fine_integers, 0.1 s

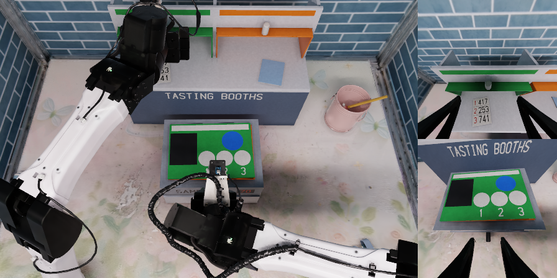R 224 -7 162, 74 5 -68, 2 -100 -5, 44. L 535 112 340, 92 -2 -40, -2 -100 0, 93. Camera 2 -4 867, 45 1 -89, 1 -100 -1
22423,-718,16208,-28224,24,-12389,4400,53483,11179,33990,26192,-268,17102,9317

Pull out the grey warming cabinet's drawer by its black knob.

21134,-901,12909,-28425,304,-12604,4480,53484,11193,33993,26195,-264,17105,9371
